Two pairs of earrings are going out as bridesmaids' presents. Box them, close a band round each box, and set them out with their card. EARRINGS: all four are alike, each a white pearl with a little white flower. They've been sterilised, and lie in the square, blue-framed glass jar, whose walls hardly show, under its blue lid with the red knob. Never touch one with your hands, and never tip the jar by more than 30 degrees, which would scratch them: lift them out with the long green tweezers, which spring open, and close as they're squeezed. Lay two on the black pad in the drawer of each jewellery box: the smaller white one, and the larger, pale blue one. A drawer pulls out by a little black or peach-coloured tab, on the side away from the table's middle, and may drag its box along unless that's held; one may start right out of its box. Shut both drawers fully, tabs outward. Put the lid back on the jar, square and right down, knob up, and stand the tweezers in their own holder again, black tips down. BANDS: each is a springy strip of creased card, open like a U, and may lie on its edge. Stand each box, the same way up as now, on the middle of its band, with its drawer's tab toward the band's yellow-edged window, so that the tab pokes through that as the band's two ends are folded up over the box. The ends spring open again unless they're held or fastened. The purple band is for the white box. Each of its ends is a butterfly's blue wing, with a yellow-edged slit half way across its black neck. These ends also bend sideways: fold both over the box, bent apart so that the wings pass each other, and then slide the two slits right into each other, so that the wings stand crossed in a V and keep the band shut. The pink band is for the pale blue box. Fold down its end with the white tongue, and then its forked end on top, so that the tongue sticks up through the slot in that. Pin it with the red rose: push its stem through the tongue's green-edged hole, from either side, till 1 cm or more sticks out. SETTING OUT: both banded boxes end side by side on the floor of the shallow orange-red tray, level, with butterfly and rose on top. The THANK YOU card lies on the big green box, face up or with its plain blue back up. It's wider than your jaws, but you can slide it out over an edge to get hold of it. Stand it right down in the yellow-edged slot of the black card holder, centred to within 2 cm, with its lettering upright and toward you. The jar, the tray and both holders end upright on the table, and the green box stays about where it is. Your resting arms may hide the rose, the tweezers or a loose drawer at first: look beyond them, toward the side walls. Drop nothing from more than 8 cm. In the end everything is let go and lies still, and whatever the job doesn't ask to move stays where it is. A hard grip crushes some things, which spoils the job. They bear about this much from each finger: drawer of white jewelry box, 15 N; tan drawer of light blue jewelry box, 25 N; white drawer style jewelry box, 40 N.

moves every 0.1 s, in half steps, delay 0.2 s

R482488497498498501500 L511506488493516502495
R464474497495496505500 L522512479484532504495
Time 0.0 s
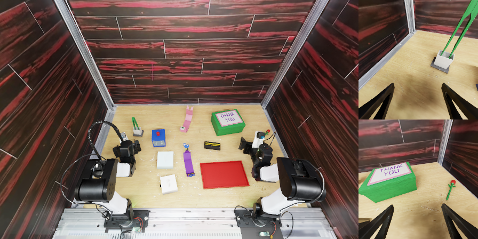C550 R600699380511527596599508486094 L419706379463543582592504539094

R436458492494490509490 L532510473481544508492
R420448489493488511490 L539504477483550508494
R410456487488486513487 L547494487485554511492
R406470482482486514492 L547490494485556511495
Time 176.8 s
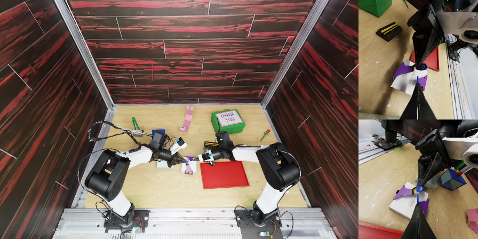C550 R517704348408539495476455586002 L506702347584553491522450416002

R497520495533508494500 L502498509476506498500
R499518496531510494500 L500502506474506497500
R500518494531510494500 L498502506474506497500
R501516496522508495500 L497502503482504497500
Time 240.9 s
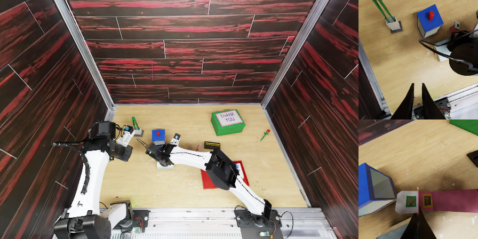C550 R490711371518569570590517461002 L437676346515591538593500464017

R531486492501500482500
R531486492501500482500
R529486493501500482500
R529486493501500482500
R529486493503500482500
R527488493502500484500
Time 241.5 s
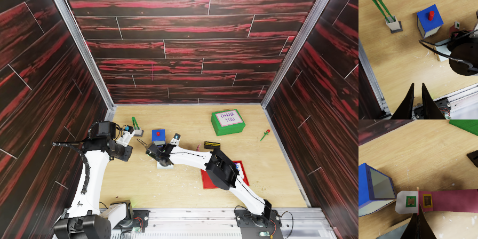C550 R490711371518569570590516461002 L437676346515591538593500464017

R526488494502500484500
R526488494502500484500
R526488494502500484500
R527488493502500484500
R527488493502500484500
R526488494502500484500
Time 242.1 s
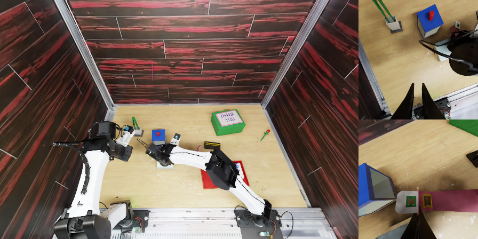C550 R490711371519569570591516461002 L437676346515591538593500464017

R524488494502500484500
R524488494502500486500
R522488495504500486500
R522488495504500486500
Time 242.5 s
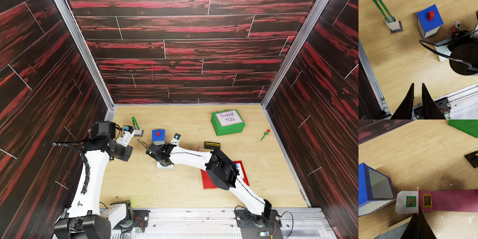C550 R490711371520569570591514460002 L437676346515591538593500464017

R522488495504500486500
R522488495504500486500
R522488495504500486500
R522488495504500486500
R518488496503500488500
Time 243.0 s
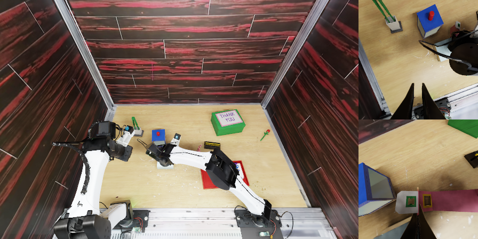C550 R491711371521568570591513460002 L437676346515591538593500464017

R513490497502500492500
R509492498
R505494497
R503494497
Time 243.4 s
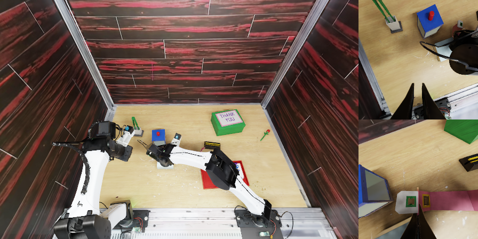C550 R493710371523567571591510460002 L437676346515591538593500464017

R503494497
R503494497
R503494497
R502494499
R502494499
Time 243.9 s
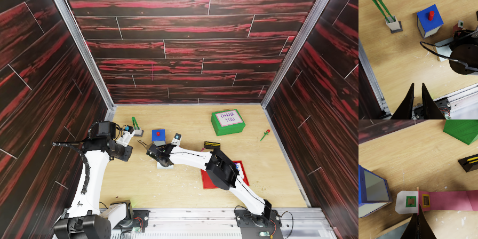C550 R493710371524566571591510460002 L437676346515591538593500464017

R500496500
R498496499
R498496499
R498496499
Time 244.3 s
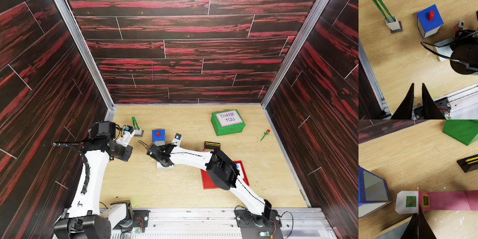C550 R494710371524566571591509460002 L437676346515591538593500464017

R498496499
R498496499
R498496499
R498496501
R498496501
R498496501
R498496499499498502511
R498496499499498502511
R498496501499498502507
R493494502
R491494502
R491494502
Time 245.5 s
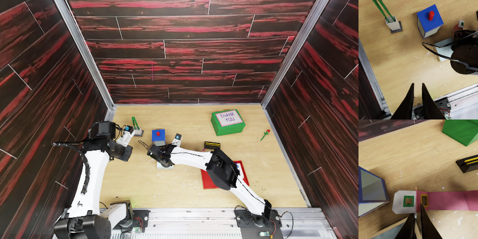C550 R494711370525567570592508461012 L437676346515591538593500464018

R491494502501500504512
R491494502501500504512
R491494502501500504507
R491494504
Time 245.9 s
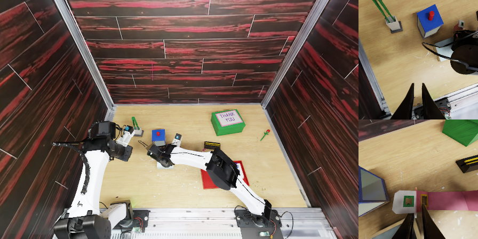C550 R495711370525567570592507461023 L437676346515591538593500464018

R491494504502500507500
R491494504502500507500
R491494504
R493494502
R489484493
R488476482
R486468474
R482462466
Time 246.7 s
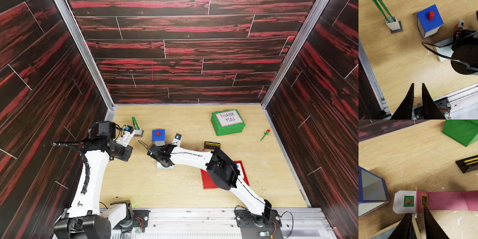C550 R494710370525567570592508461024 L437676346515591538593500464018

R479458463
R482458464
R492470477
R497480487
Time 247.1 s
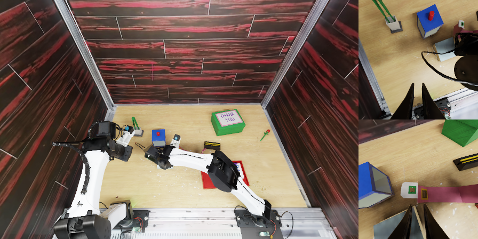C550 R491705365523567571592509462024 L437676346515591538593500464018

R500488494
R499488498
R496488499
R494488498
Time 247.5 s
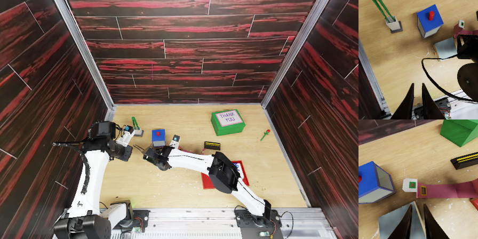C550 R492704364524567570592508461024 L437676346515591538593500464018

R494488498
R494488500
R494488500
R494488500
R494488500
R494488500
R494488500
R485480496498486501505
R477470494492468500505
R480460499488458497507
R484460504487452493505
